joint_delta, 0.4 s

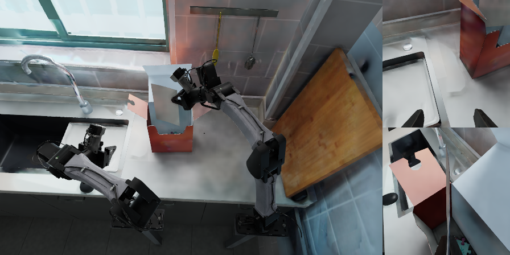R joints 33 115 118 -44 -34 -11, 399 123 286, 22 81 -55, 89 -40 -23, 3. L joints 63 64 61 -74 54 75, 205 360 231, 77 -26 -58, -31 -95 1, 53. Camera -171 42 967, 54 1 -84, 5 -100 2

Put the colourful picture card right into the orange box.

R543502434471612445497
